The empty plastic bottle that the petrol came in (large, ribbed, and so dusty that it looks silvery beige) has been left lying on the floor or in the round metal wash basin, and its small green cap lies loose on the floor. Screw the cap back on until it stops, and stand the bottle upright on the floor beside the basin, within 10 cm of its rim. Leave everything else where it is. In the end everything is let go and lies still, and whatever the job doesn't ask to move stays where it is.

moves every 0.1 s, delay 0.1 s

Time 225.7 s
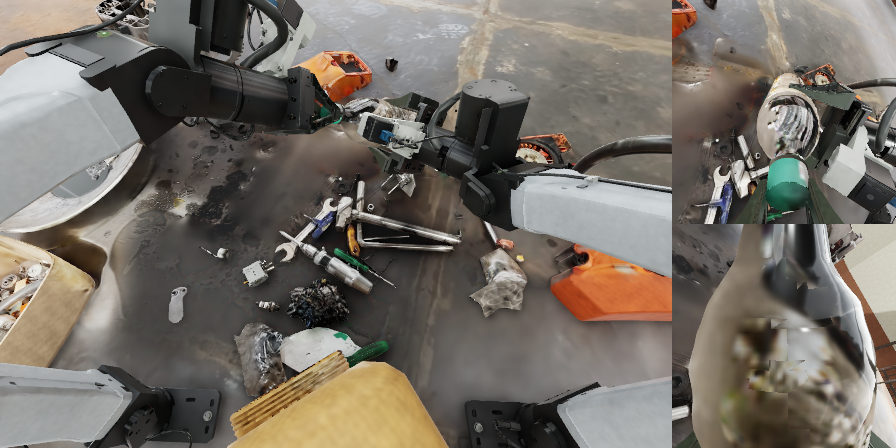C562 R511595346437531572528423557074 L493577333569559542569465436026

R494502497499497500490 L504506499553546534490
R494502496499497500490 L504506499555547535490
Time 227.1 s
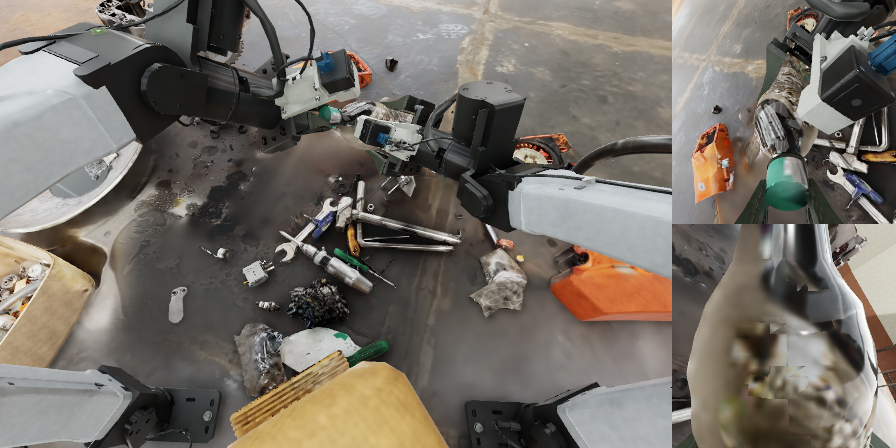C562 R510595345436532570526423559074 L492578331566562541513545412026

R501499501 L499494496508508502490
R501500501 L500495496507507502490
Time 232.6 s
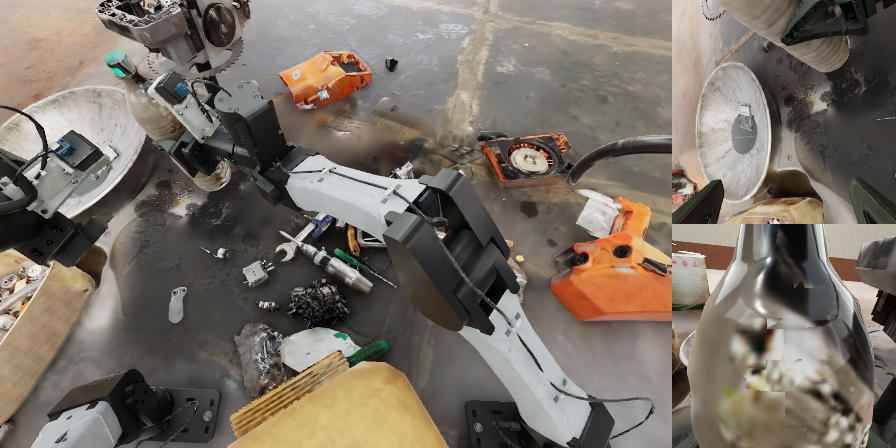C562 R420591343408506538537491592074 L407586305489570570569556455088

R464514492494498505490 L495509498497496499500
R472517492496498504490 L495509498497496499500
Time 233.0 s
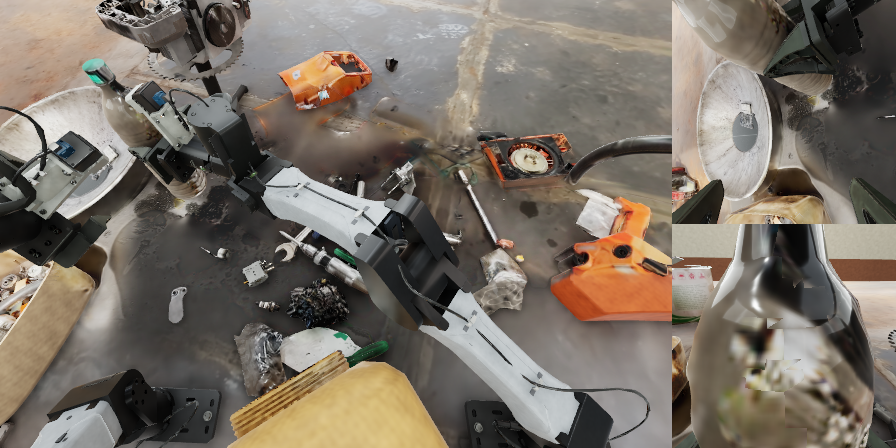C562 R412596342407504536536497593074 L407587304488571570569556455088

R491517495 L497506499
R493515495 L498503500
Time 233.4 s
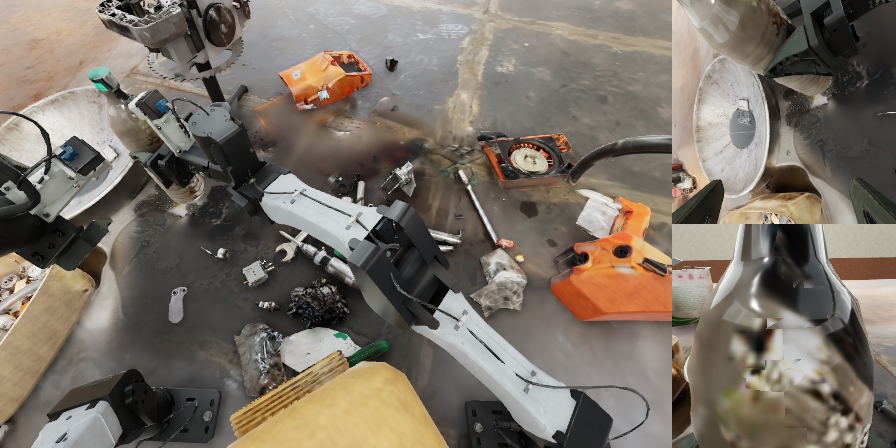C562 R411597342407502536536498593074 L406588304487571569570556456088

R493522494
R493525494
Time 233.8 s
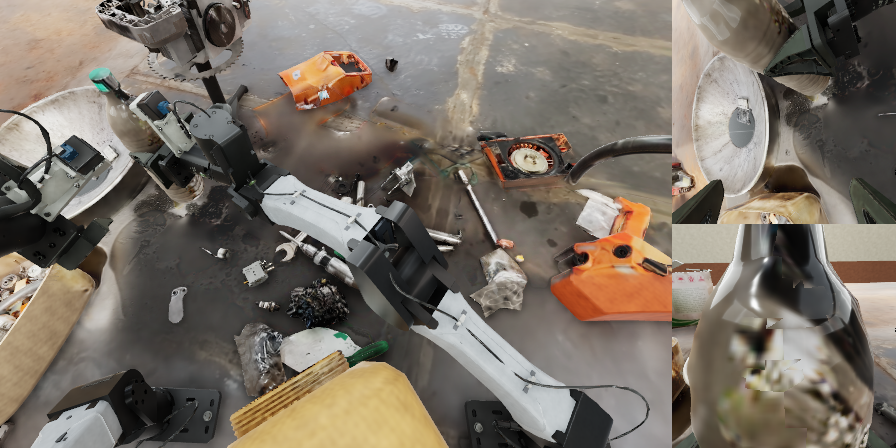C562 R411598342407501536536498593074 L406588304487572569571555456088

R494526494499499497490
R494523494499499497490
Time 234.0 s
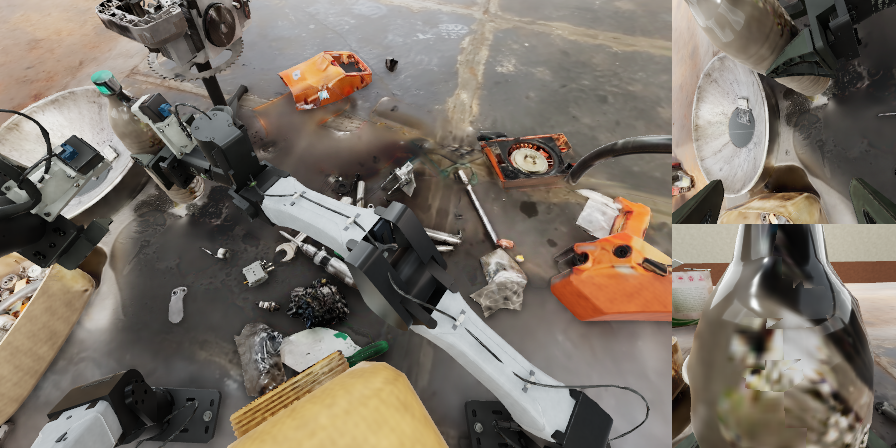C562 R411599342407501536536498593074 L406588304487572569571555456088

R494521493499499497490
R494520493
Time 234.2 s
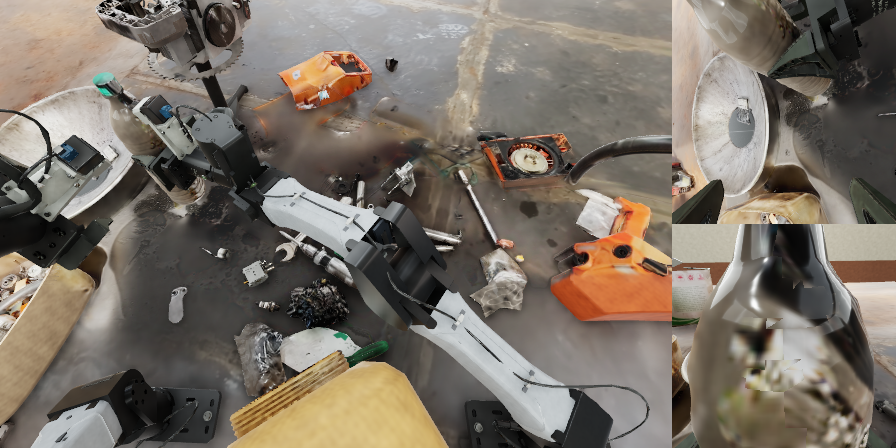C562 R411600342407502536536498593074 L406588304487572569571555456088

R494520493
R494518494
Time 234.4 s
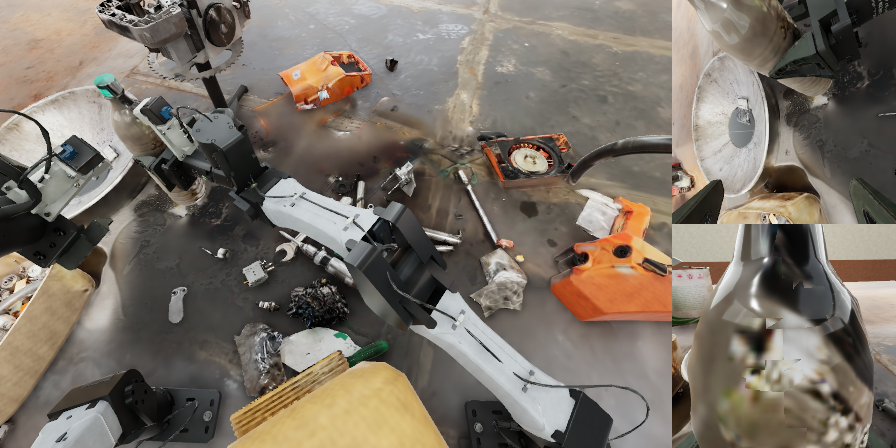C562 R411600342407502536536498593074 L406588304487572569571555456088

R494516494
R496513496
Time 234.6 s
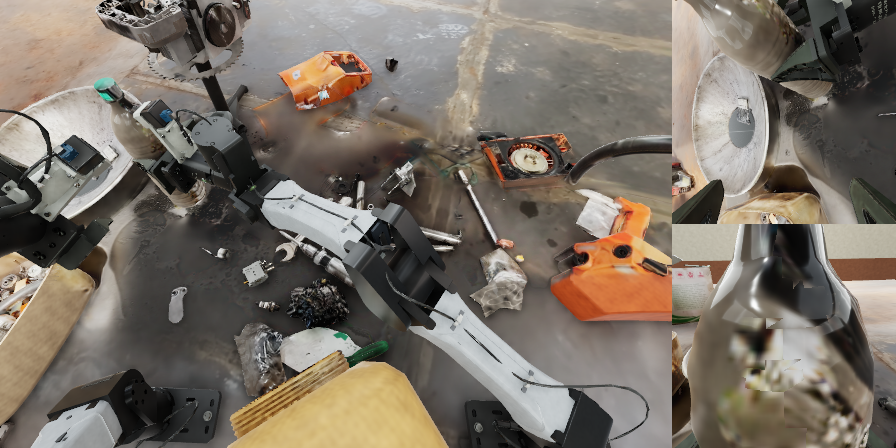C562 R410603341407503536536499593074 L406588304487572569571555456088

R498505498
R498505498
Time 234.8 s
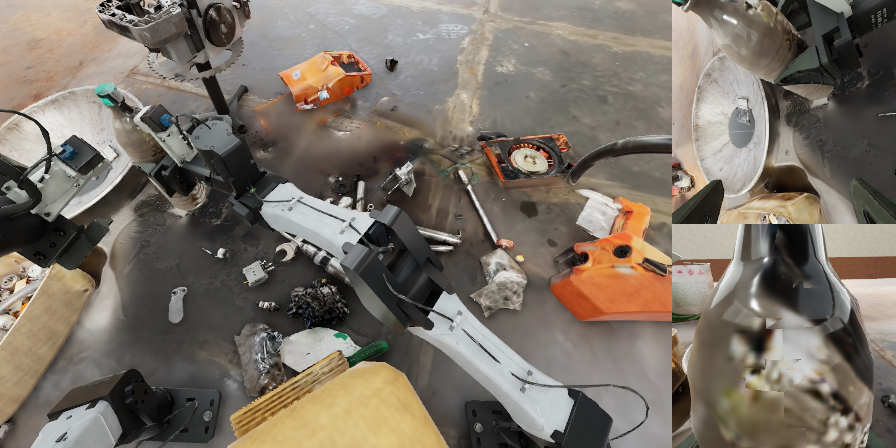C562 R410603341407503536536498593074 L406588304487572569571555456088

R498505498
R498505498
R499505499
R499505499
R499505499
R499504499
R499504499
R499504499
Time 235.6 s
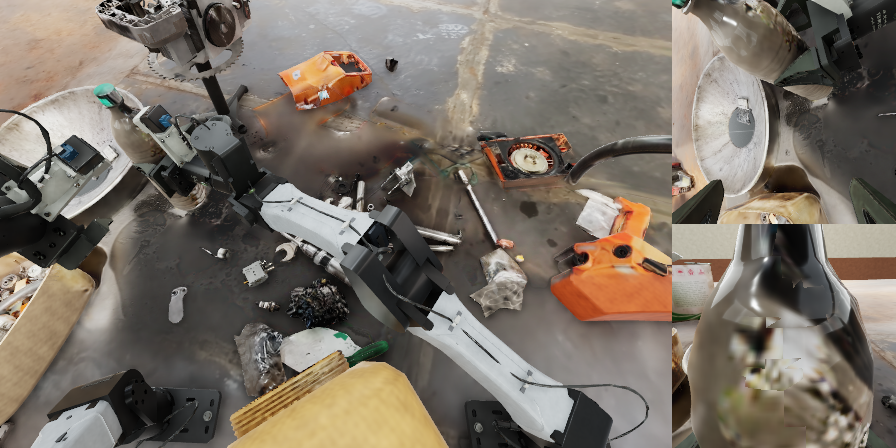C562 R410603341407503536536498593074 L406588304487572569571555456088

R499504499
R500504499
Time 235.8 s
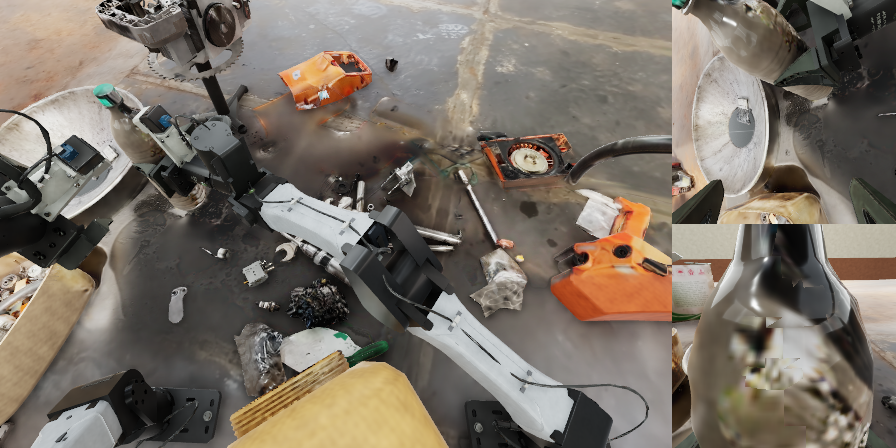C562 R410603341407503536536498593074 L406588304487572569571555456088

R500504500
R500504500
R500504500
R500504500
R500504500
R500504500
R500504500
R500503500499500500518
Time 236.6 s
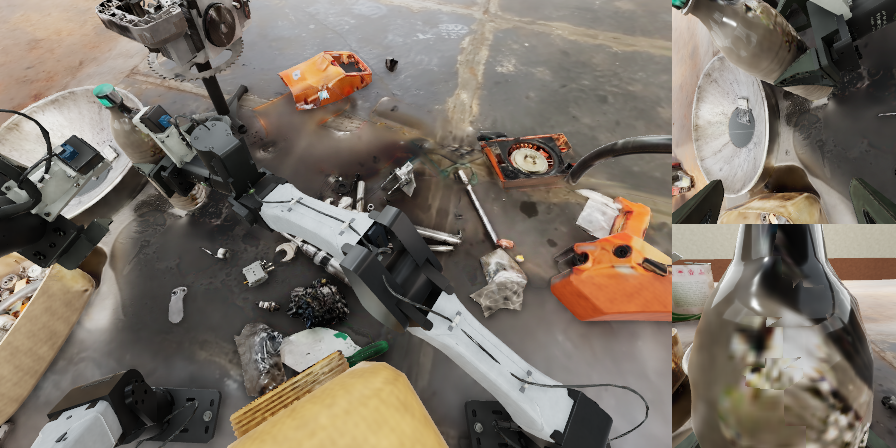C562 R410603341407503536536498593074 L406588304487572569571555456088

R500503500499500500518
R500501500499500500513
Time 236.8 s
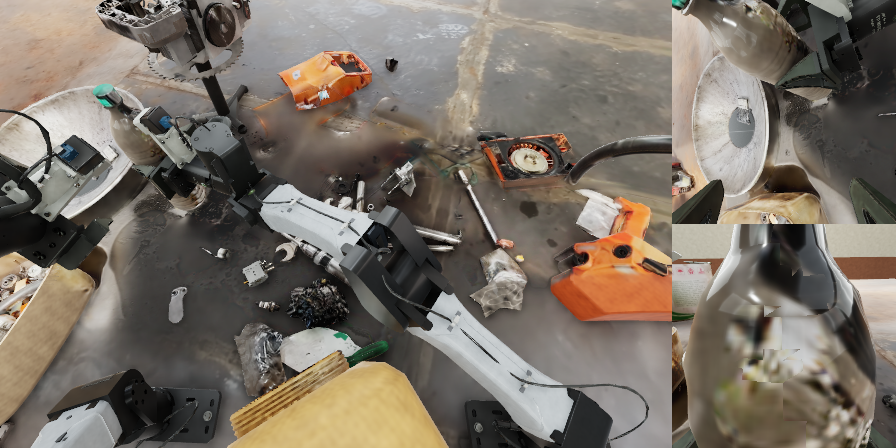C562 R409609340407506535535499594091 L406588304487572569571555456088

R502483502501500503500
R504468504503501505500
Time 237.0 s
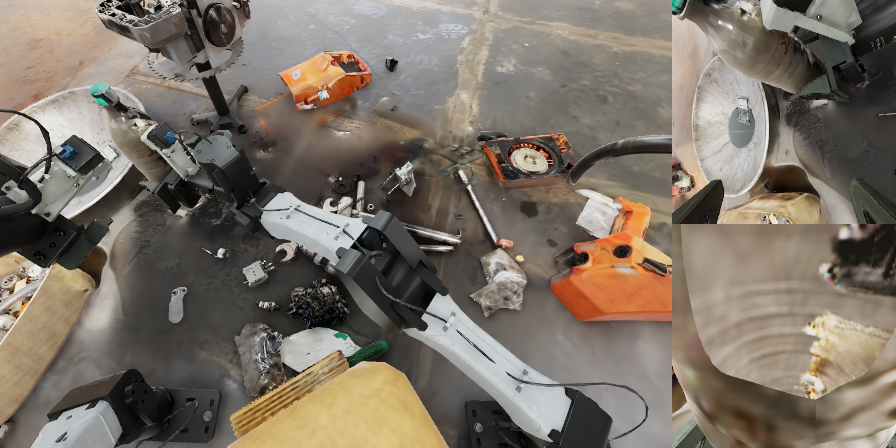C562 R409612339407509535535500594091 L406588304487572569571555456088

R504468504503501505500
R515465500503501505500
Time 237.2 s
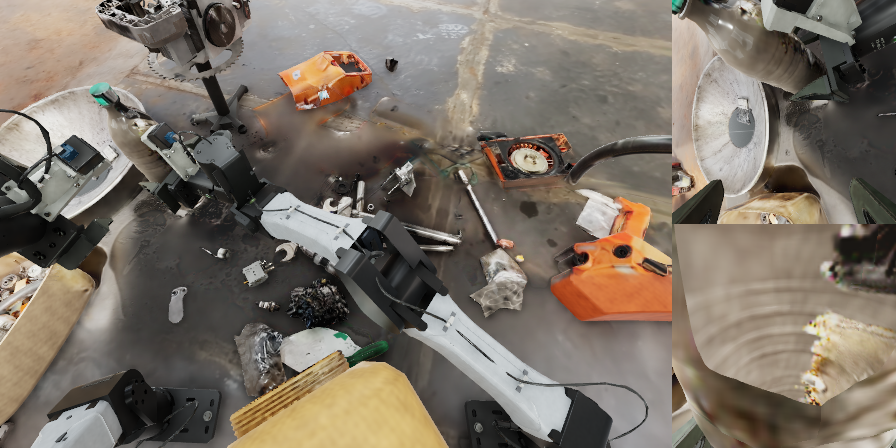C562 R409612339407508535535500594091 L406588304487572569571555456088

R527463494503501504500
R534459490502500503500
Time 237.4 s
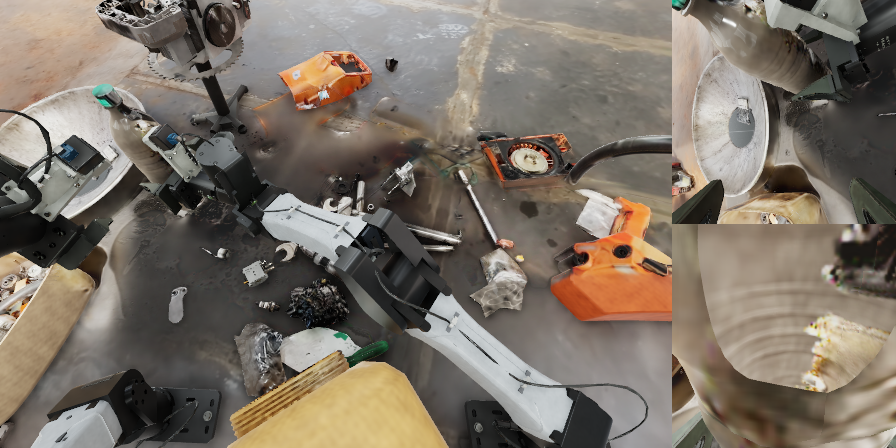C562 R412612337407508535535499594091 L406588304487572569571555456088

R537456491502500503500
R538453492501500499500
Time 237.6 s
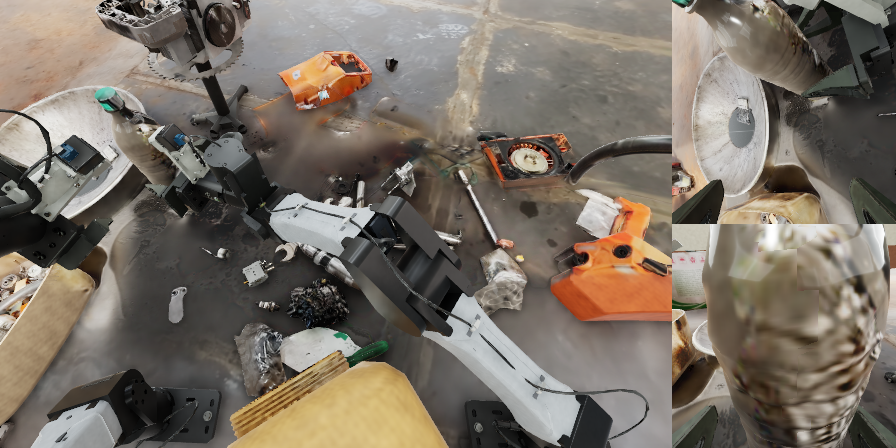C562 R417606335407507536536499593091 L406588304487572569571555456088

R537454490499500494500
R536447488497499489500
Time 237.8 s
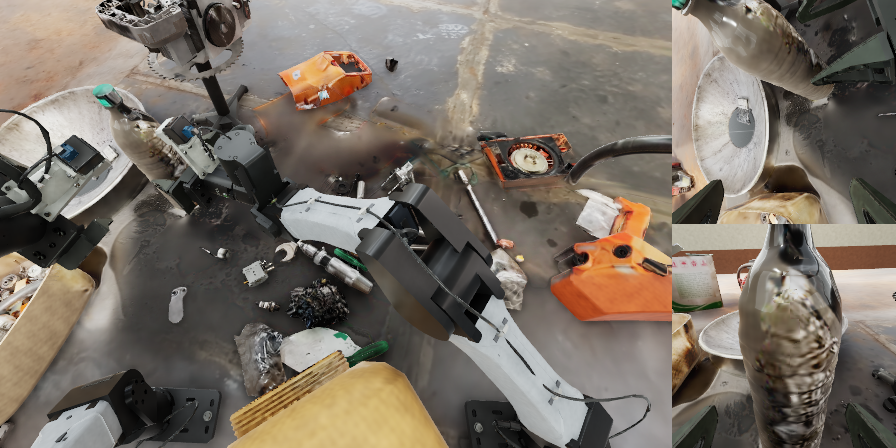C562 R423603334408513536537501593091 L406588304487572569571555456088

R536438487497498486500
R525446492501498493500
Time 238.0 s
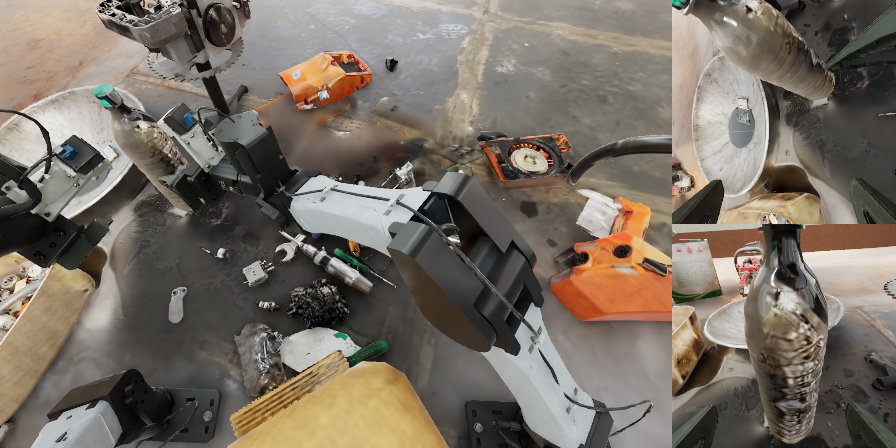C562 R429598331410526535537503593091 L406588304487572569571555456088

R513458497505498500500
R505482500504498501500
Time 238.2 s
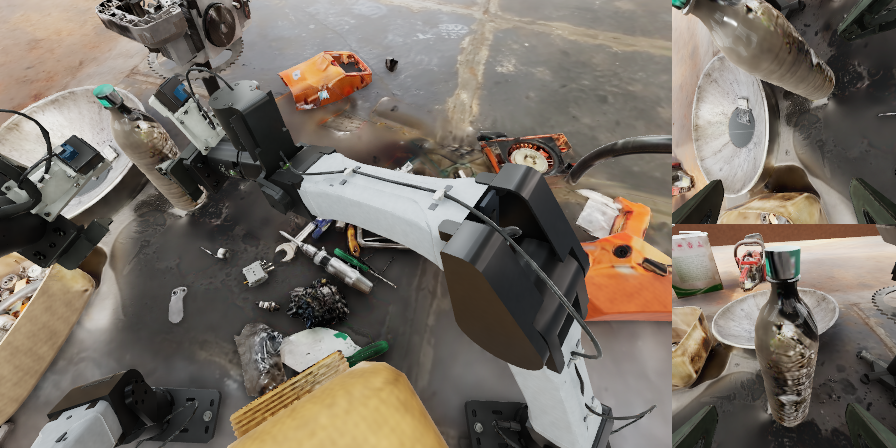C562 R431587331410524535537501593091 L406588304487572569571555456088

R502497500
R502497501
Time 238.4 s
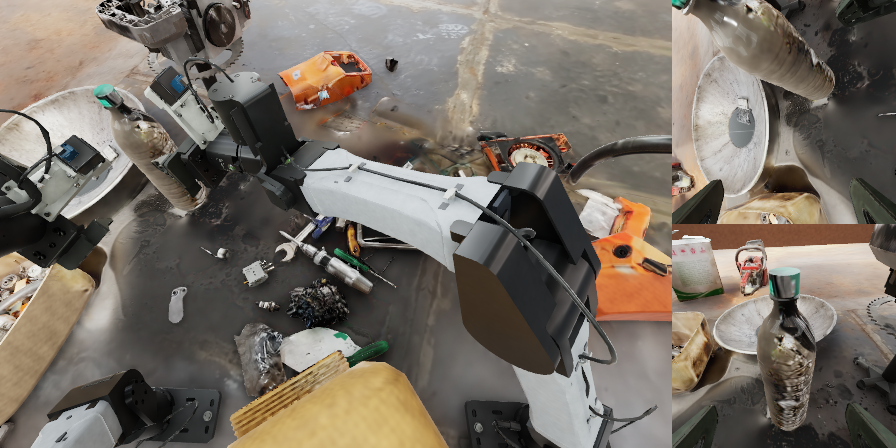C562 R431587331410524535536500593091 L406588304487572569571555456088

R502497501
R502497501
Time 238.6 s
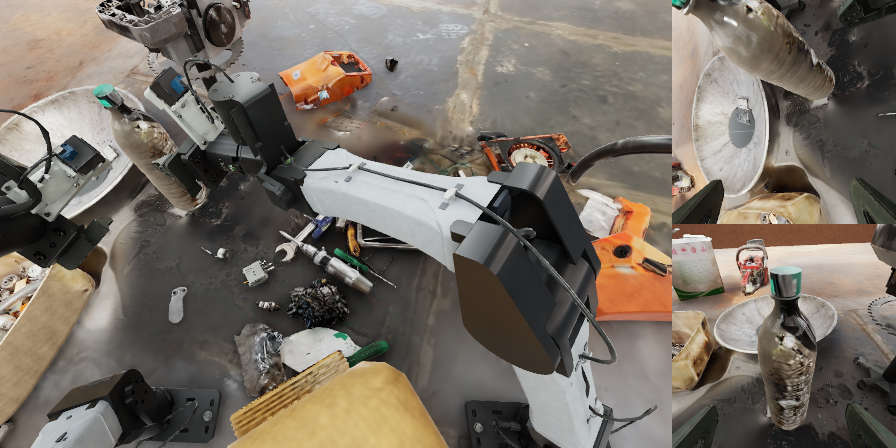C562 R431588331409525534536500593091 L406588304487572569571555456088

R502496501
R501496500
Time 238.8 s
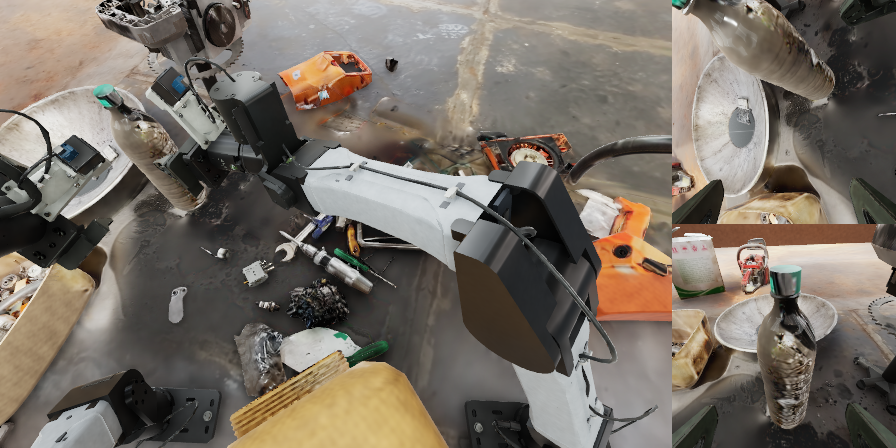C562 R432588331409525534535499594091 L406588304487572569571555456088

R500496500
R500496500
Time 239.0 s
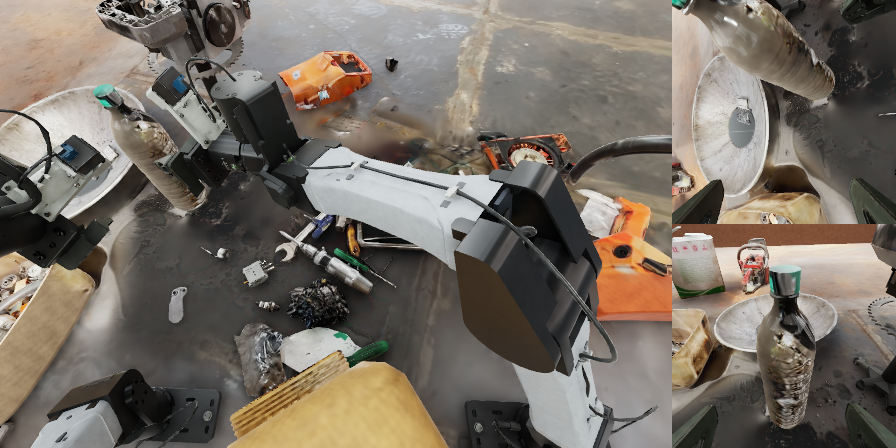C562 R432588331409525534535499594091 L406588304487572569571555456088

R500496500
R500496500
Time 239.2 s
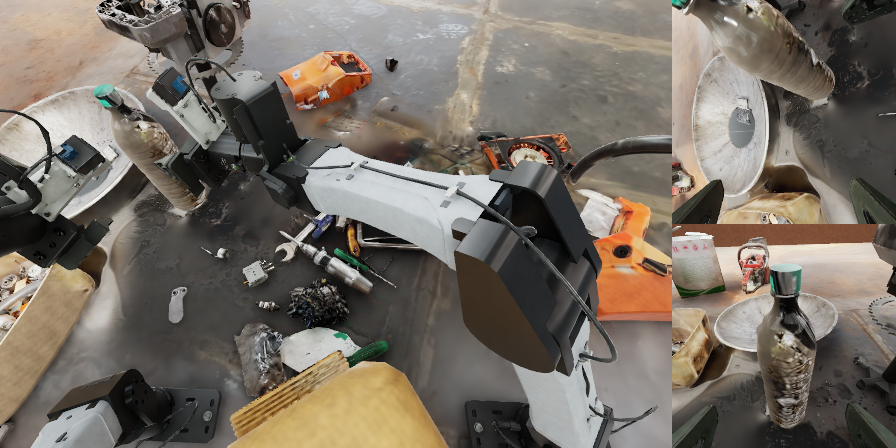C562 R432588331409525534535499594091 L406588304487572569571555456088

R500496500
R500496500
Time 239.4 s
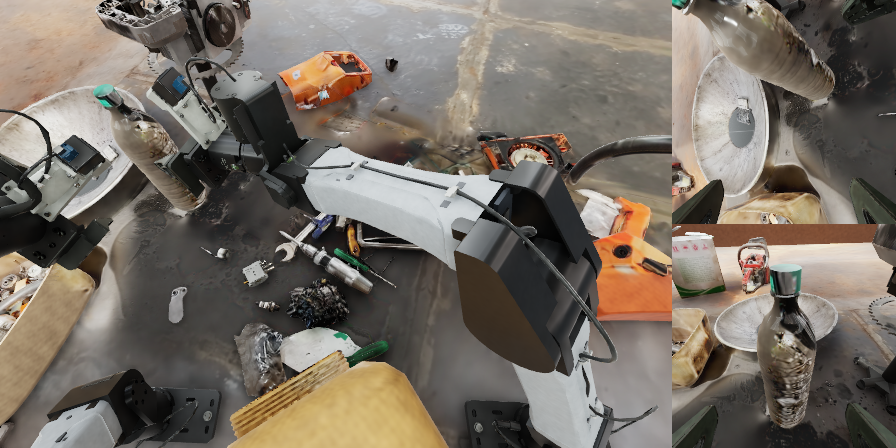C562 R432588331409525534535499594091 L406588304487572569571555456088

R500496500
R500496500
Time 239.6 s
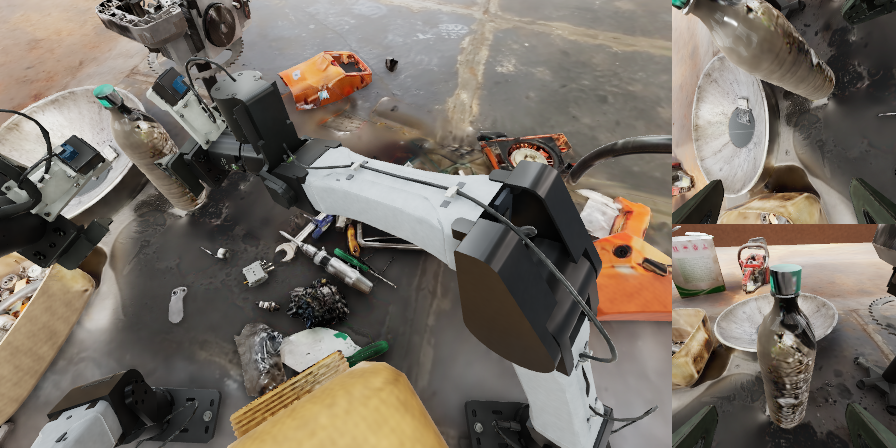C562 R432588331409525534535499594091 L406588304487572569571555456088

R500496500
R500496500
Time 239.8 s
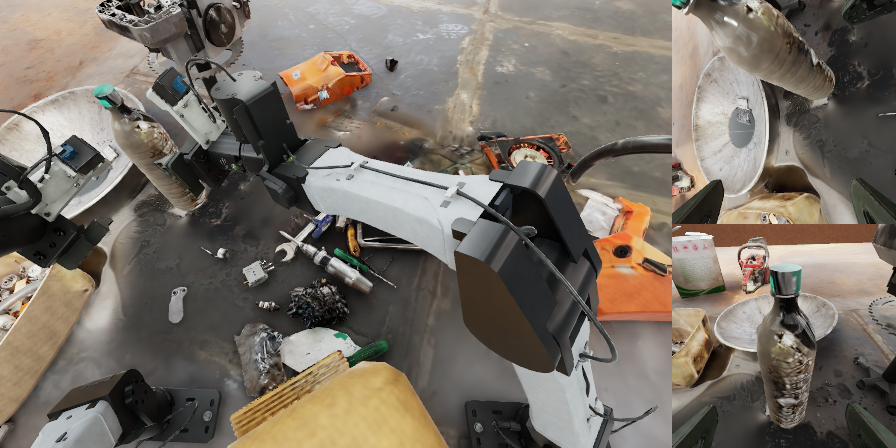C562 R432588331409525534535499594091 L406588304487572569571555456088

R500496500
R500496500
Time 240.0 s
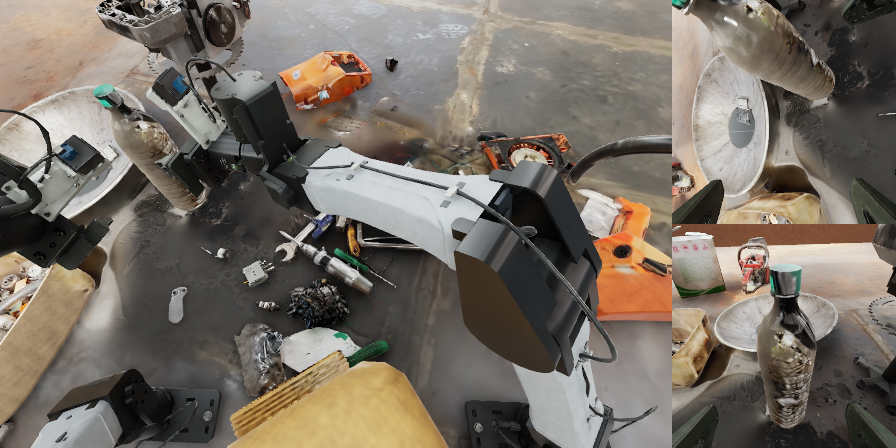C562 R432588331409525534535499594091 L406588304487572569571555456088

R500496500
R500496500
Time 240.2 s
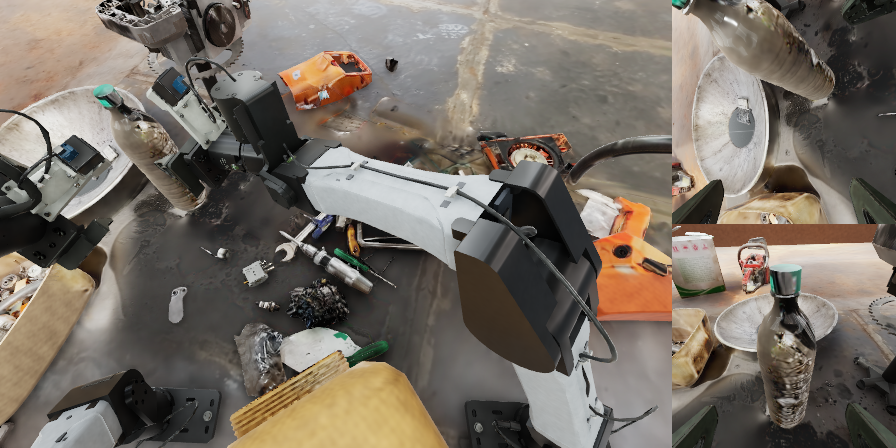C562 R432588331409525534535499594091 L406588304487572569571555456088

done
